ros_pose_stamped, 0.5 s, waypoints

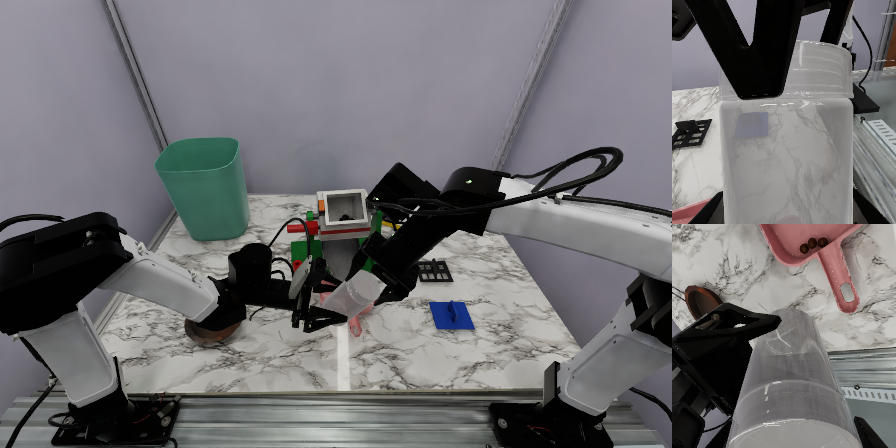R 157 -50 211, 2 51 -86, -43 -77 -47, 62. L 167 -11 151, -6 -99 -13, -100 7 -6, 65. Camera -176 7 636, 77 -1 -64, 0 -100 1
right_pose: {position: {x: 0.1573, y: -0.0502, z: 0.2111}, orientation: {x: -0.941, y: 0.213, z: 0.050, w: 0.259}}
right_gripper: {position: 0.0619}
left_pose: {position: {x: 0.1665, y: -0.0108, z: 0.1505}, orientation: {x: 0.500, y: -0.562, z: 0.464, w: 0.467}}
left_gripper: {position: 0.0647}

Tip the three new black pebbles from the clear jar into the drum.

right_pose: {position: {x: 0.1587, y: -0.0537, z: 0.2088}, orientation: {x: -0.943, y: 0.215, z: 0.047, w: 0.251}}
right_gripper: {position: 0.0509}
left_pose: {position: {x: 0.1650, y: -0.0076, z: 0.1364}, orientation: {x: 0.522, y: -0.562, z: 0.436, w: 0.471}}
left_gripper: {position: 0.0775}
